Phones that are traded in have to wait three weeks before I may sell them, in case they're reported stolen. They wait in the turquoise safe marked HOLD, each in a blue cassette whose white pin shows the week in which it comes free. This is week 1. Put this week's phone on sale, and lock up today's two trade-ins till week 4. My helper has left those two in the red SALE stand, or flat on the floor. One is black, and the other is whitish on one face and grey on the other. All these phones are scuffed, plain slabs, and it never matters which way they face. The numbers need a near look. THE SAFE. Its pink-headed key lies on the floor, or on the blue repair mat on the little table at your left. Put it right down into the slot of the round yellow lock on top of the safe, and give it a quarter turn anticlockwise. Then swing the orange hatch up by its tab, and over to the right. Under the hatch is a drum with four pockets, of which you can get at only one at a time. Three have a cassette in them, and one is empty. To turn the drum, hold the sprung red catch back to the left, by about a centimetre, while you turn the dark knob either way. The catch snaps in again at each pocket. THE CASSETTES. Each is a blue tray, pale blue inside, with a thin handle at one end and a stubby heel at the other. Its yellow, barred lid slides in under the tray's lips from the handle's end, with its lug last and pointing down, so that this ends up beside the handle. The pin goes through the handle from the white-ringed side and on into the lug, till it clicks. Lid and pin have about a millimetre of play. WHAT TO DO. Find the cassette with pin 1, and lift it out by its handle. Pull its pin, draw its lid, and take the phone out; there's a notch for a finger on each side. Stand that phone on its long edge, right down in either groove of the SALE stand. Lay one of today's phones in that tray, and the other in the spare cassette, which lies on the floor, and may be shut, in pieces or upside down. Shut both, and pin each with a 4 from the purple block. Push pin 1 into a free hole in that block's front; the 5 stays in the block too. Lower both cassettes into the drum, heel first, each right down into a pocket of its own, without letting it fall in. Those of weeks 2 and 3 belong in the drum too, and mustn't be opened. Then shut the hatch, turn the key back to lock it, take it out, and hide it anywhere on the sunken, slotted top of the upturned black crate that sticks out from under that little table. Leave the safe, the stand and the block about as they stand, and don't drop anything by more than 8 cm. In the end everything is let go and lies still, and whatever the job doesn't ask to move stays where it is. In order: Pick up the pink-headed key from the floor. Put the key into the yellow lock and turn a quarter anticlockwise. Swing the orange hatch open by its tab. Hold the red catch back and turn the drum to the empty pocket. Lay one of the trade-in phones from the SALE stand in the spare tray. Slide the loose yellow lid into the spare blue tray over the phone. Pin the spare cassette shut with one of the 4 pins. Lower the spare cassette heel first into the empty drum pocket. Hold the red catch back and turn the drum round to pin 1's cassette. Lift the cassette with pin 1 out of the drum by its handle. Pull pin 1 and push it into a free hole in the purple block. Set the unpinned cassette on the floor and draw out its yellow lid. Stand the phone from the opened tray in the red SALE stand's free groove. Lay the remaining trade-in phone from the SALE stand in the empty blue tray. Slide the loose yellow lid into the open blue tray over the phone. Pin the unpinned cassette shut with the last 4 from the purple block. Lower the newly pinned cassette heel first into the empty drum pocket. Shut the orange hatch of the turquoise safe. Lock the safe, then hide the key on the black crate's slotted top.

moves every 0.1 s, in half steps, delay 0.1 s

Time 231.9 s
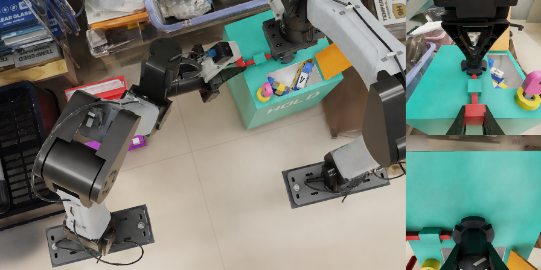C580 R542724333500600499591500543030 L522725325590529532533499406020

R498500499502390501490 L497498492
R498500499500420500490 L502498494
R500500500500446500490 L508498497
R500500500500464500490 L512498498
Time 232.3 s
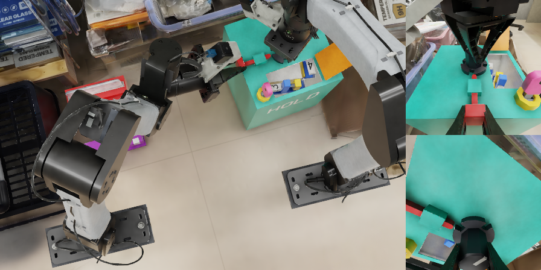C580 R543724333501600499559500581030 L522725325590529532533499406020

R500500500500470500490 L508498501499500497518
R500500500500470500490 L506498500499500497518
R500500500500478500490 L504498500499500497514
R498500499500486500490 L502502501
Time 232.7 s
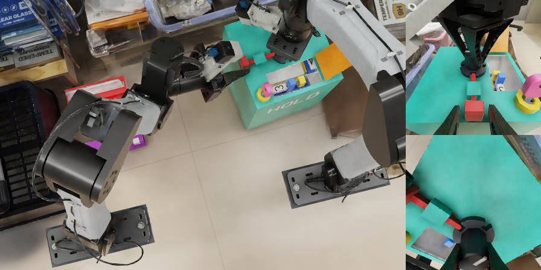C580 R543724333501600499545500589030 L523725325591528531532499405036

R498500499499494502490
hold
L500504500
L500506500
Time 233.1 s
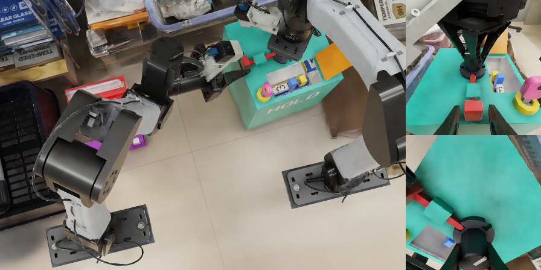C580 R543724333501600499542500591030 L523724325591527530532499405036

L497508501
L497508501
L497508501
L497510501
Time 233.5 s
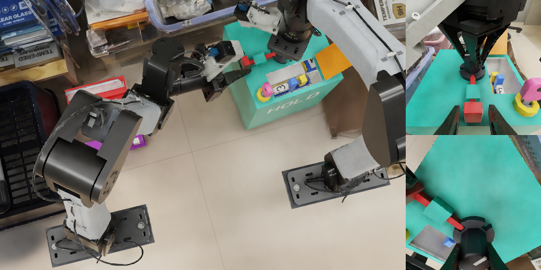C580 R543724333501600499542500591030 L523724325591527531532499405036

L498508499
L499508497
L499506497
L499504497
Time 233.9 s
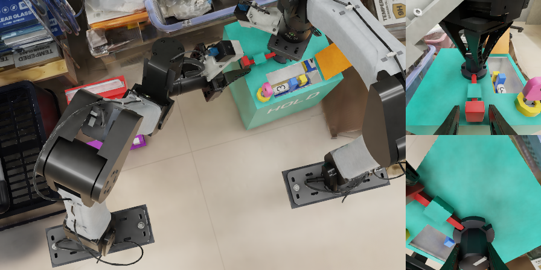C580 R543724333501600499541500591030 L523724326591527532533499406036

L499504497
L499502497
L499504497
L499502497
L499502497
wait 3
R498500499500500500519
R498500499500500500519
R498500499500500500516
R504500502
R507500503
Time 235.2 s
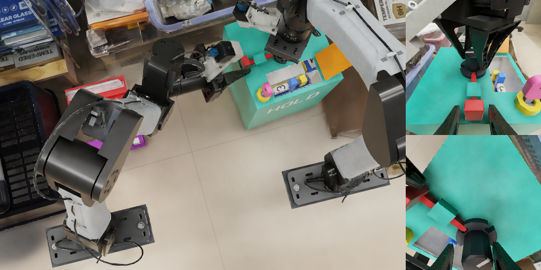C580 R542724332498600498541502591047 L523725326591528532533499406036

R507500503
R507500503
R507500503
R507500503
R506500502
hold
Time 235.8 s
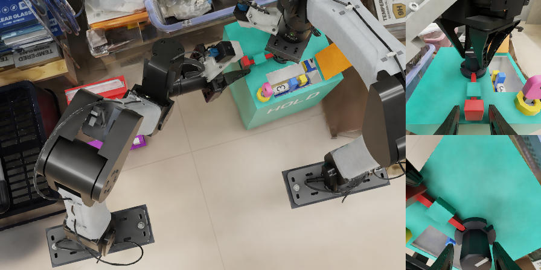C580 R542724332500600499541501591047 L523725326591528532533499406036

hold
hold
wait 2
R498500499499536502500 L506498502
R500500500499572502500 L508498506
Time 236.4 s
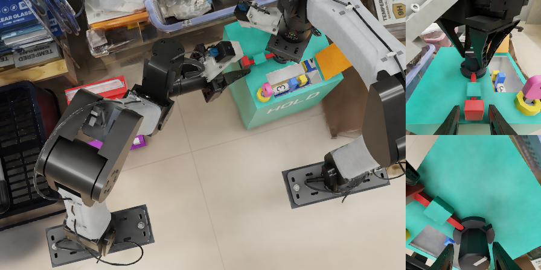C580 R543724333501600499542500591047 L523725326591528532533499406036

R500500500499602502500 L508498506
R500500500499618502500 L508498508
R500500500499626502500 L505498509
R500500500499630502500 L505498509
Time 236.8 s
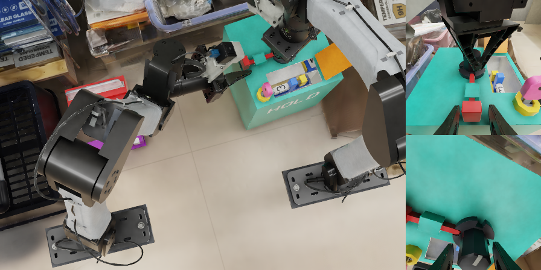C580 R542724333501600500577500564047 L524725325591528531533499405036

R500500500499632502500 L505498509
R500500500499632502500 L505498509
R500500500499634502500 L505498509
R500500500499634502500 L502496510
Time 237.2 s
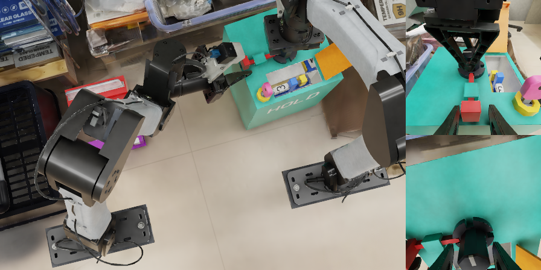C580 R542724333501600500600499507047 L524725325591528531532498405036

R500500500499598502500 L503494508
R498500499499560502500 L502496505
R498500499499532502500
R498500499499518502500
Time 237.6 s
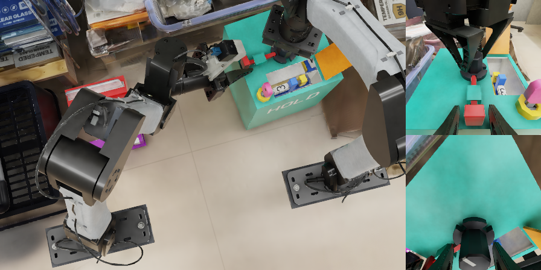C580 R542724333501600500593499464047 L524725326591528531533499406036

R498500499499510502460 L500500500500500500464
R498500499499506502460 L500500500500500500464
R498500499501504503472 L501500498500500500482
R498500499501502503471 L500498500500500500482
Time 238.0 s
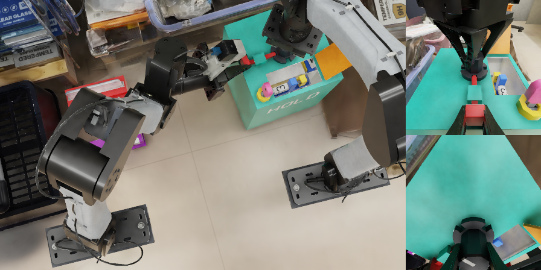C580 R542724333501600500591499459030 L524725326591528532533499406020

R498500499499500502471 L500500500500500500482
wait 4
L493500497
L484500496
L479500493
L477500488
L475500487
L469500485
L464500483
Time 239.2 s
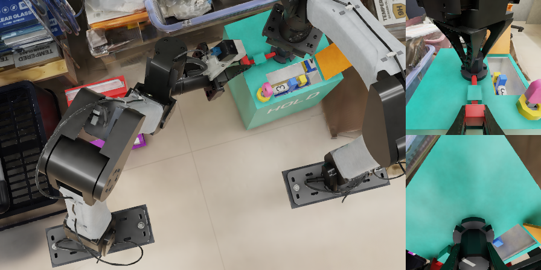C580 R542724333501600500591499458030 L524725326591528532533499406020

L464500483
L469500485
L473500487
L475500487
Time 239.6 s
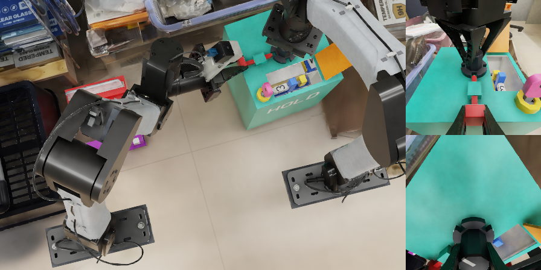C580 R542724333501600500591499458030 L523725326591528532533499406020

L475500487
L475500487
L475500487
L475500487
L475500487
L480500490
L484500491
R500500500500458500490 L484500491
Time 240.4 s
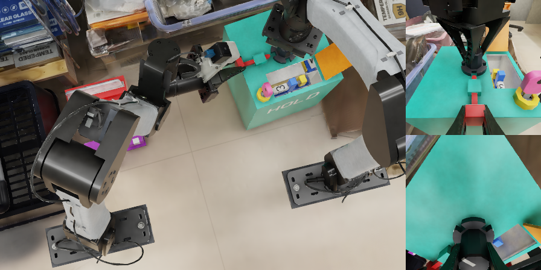C580 R542724333501600500591499458030 L521725325591528532533499406020

R500500500502418501490 L484500491
R500500500502382501490 L484500491
R501500498501362498490 L484500491
R501500498501354498490 L484500491
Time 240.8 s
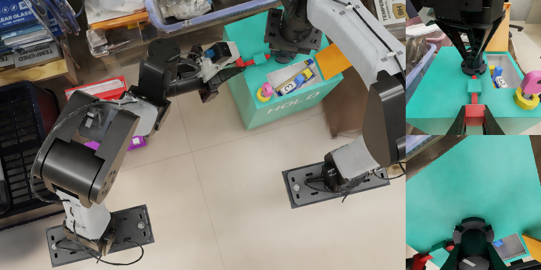C580 R542724333500600500600499491030 L521725325591528532533499406020

R500500500501350498490 L484500491
R501500498501356498490 L490500492
R500500500501368498490 L496500494
R502500501501386498490 L500500496
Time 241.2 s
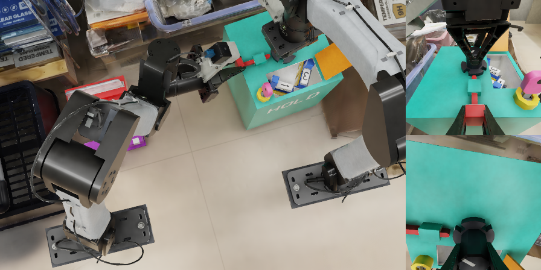C580 R542724333500600500584500555030 L521725325591528532533499406020

R502500501501414498490 L506500496
R502500501500440500490 L512500498
R503500499500458500490 L515500500
R502500501500464500490 L513500501500500500518
